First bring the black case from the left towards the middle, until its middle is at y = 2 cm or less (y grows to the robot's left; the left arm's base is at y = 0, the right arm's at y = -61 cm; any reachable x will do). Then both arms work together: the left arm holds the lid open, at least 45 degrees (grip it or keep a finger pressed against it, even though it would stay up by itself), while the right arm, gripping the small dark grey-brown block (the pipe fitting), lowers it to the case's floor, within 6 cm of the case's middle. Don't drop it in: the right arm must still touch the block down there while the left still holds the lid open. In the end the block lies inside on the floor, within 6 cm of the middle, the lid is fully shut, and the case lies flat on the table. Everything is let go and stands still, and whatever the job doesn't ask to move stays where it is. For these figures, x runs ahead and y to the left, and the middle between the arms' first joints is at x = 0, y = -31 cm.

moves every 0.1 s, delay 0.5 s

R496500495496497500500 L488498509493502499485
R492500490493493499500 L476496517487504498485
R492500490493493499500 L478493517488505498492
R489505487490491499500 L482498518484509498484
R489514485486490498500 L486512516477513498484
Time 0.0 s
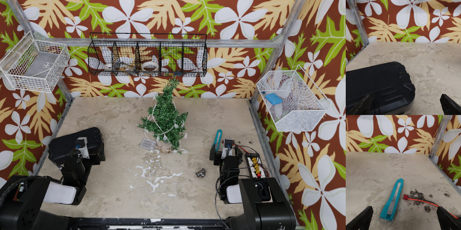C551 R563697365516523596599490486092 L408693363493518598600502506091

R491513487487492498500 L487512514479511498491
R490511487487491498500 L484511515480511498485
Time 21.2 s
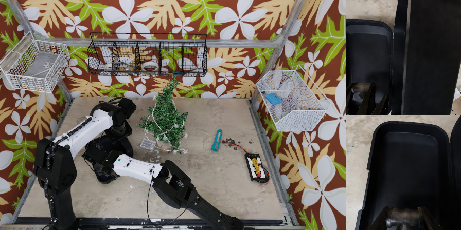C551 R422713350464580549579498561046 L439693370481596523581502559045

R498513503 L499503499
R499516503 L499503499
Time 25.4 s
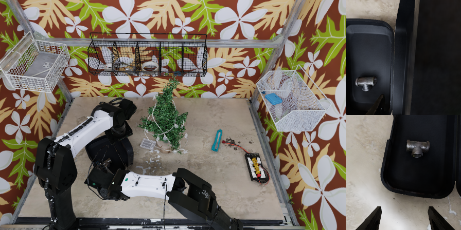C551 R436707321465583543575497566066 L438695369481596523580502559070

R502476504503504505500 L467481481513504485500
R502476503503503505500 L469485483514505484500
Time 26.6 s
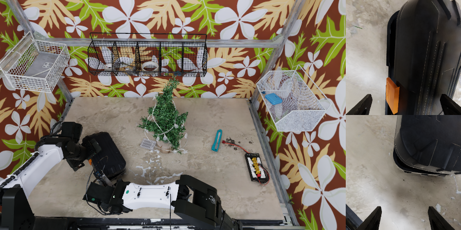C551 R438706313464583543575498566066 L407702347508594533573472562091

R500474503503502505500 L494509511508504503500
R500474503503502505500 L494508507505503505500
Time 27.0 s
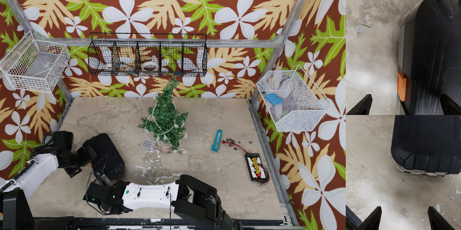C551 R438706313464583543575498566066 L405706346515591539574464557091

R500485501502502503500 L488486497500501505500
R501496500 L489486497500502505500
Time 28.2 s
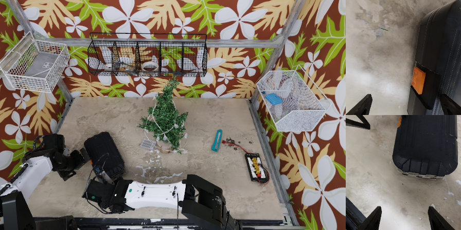C551 R438699314461579547576500564066 L398706341513593535573467559091

R500503498 L496471514513505501500
R500503498 L498472515513505501500
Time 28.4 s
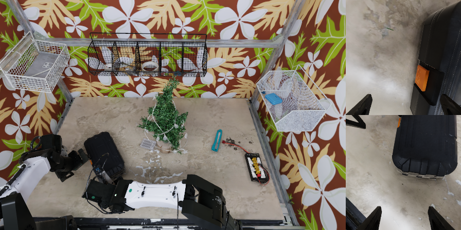C551 R438699314461579547577500564066 L398705340513593535574468560091

R500503499 L500473517513505501500
R500502499 L500473518514505501500
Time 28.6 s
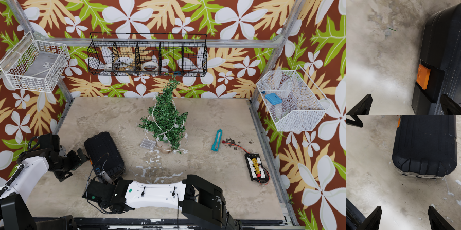C551 R438699314461579547577500564066 L396704339512593534573468560091

R500503499 L500473518514505501500
R500502499 L500474518514505501500
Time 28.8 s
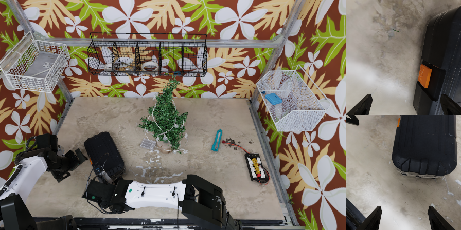C551 R438699314461579547577500564066 L395703338512593534574469560091

R500502499 L499474518514505501500
R500502499 L499474518514505502500
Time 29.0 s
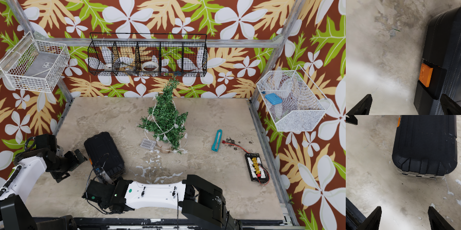C551 R438699314461579547577500564066 L395703338512593534574469560091

R499502499 L499474518514505502500
R499502499 L499474518514504502500
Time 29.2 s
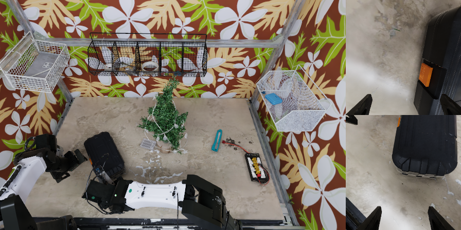C551 R438699314461579547577500564066 L396703338513593534574468560091

R499502499 L499474518513504501500
R499502499 L499474518513504501500
R499502500 L499474518513504501500
R499502500 L499474518513504501500
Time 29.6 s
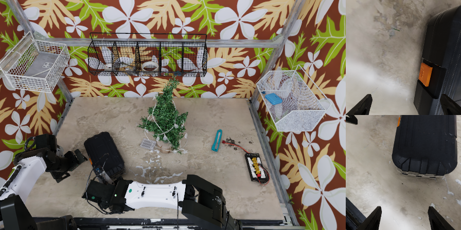C551 R438699314461579547577500564066 L396703338513593534574468559091

R499502500 L499475518513504502500
R499502500 L499478516512504502500
R499502500 L499482513511504501500
R499502500 L500483513510504501500
R499502500 L499483513510503501500
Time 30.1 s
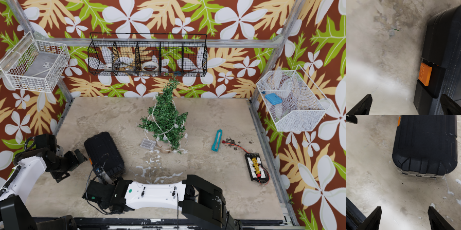C551 R438699314461579547577500564066 L396702339513593535574468559091

R499502500 L499483513510503501500
R499502500 L499483513510503501500
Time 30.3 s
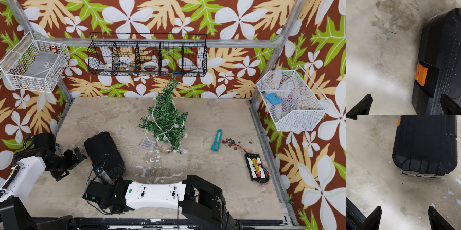C551 R438699314461579547577500564066 L395701339513592536574467558091

L499483513510503501500
L499483513510503501500
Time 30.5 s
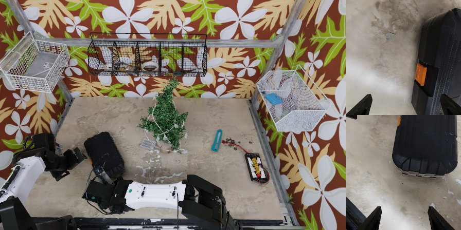C551 R438699314461579547577500564066 L396701339513592537575467557091

L499483513510503502500
L499485512509502502500
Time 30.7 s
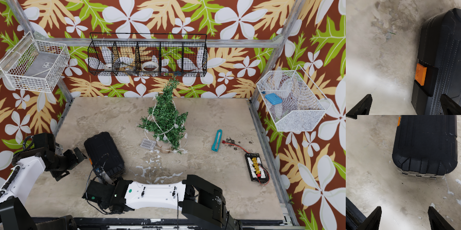C551 R438699314461580546577500564066 L396701339513592537575467557091

L499489510506502501500
L500493507504501501500
L500494506503501500500
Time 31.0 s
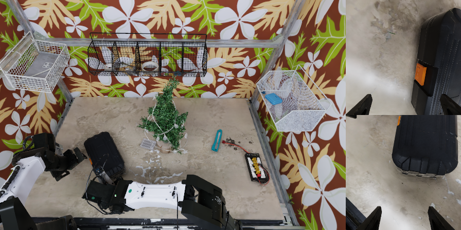C551 R438700314461580546577500564066 L396701340513592537575466557091

L500495506503501500500
L500495506503501500500
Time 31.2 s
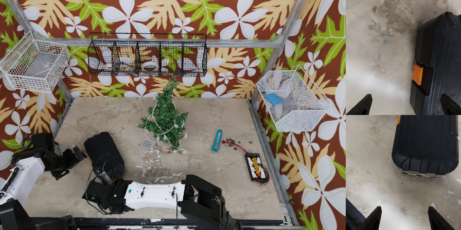C551 R438700314462580546577499564066 L395699341513590541576464555091

L500495505503501501500
L499496505503501501500
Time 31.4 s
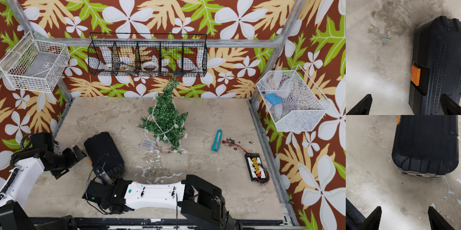C551 R438700314461580546577500564066 L395698341513590542576464554091

L499496505503501501500
L499496505503501501500
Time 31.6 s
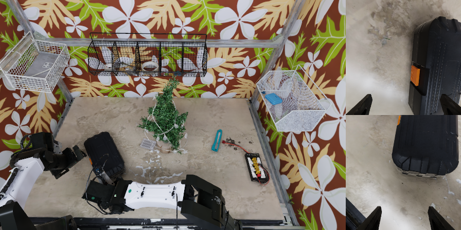C551 R438700314461580546577500564066 L395698341513590542576464554091

L499495505503501501500
L499496505503501501500
L499496505
L500496504
L500496504
L500496504
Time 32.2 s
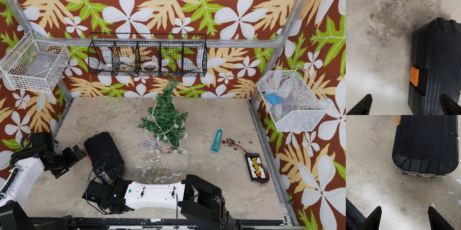C551 R438700314461580546577500564066 L395698342513590542576464554091

done
